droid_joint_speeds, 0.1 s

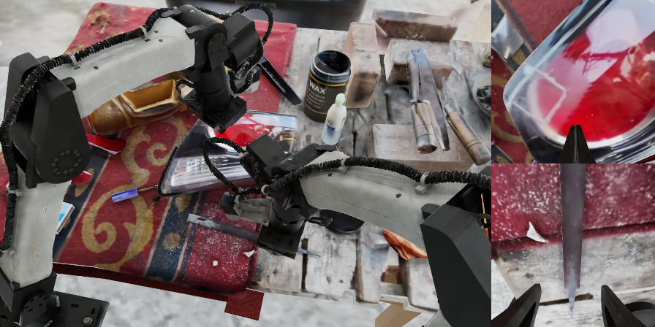R joints 48 97 61 -48 0 -34, 204 -79 38, 7 7 -100, 99 -14 5, 58. L joints -33 123 115 -74 -1 -3, 377 67 121, 13 -6 -99, -50 -87 -1, 0. Camera -105 -74 696, 57 11 -81, 19 -98 0

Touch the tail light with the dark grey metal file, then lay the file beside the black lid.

[0.00, 0.00, 0.00, 0.00, 0.00, 0.00, 0.39, 0.01, 0.01, 0.02, -0.04, 0.02, 0.00, 1.00]
